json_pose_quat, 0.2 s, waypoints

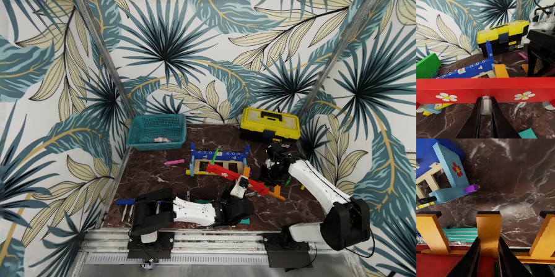R 236 -211 132, 7 21 -98, -31 -93 -22, 29. L 215 -76 167, 93 -25 -27, -31 -93 -22, 17. Camera -114 68 893, 63 -1 -78, 0 -100 2
{"right": {"position": [0.236, -0.211, 0.132], "rotation": [0.108, -0.981, 0.160, -0.016], "gripper": 0.029}, "left": {"position": [0.215, -0.076, 0.167], "rotation": [0.011, 0.774, -0.193, 0.603], "gripper": 0.017}}

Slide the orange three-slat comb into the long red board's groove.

{"right": {"position": [0.242, -0.200, 0.133], "rotation": [0.110, -0.981, 0.158, -0.009], "gripper": 0.000}, "left": {"gripper": 0.000}}
